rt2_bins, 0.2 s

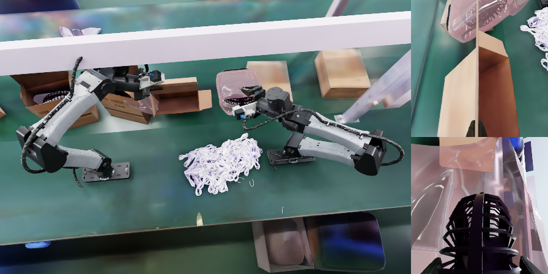R 202 -190 212, 69 61 -39, 47 4 88, 70. L 226 122 285, 20 -76 -62, -95 0 -30, 2. Camera -306 -7 1048, 39 -3 -92, -9 -100 -1

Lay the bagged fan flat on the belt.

0 137 132 115 125 126 128 173 128 128 128 128 128 128 255
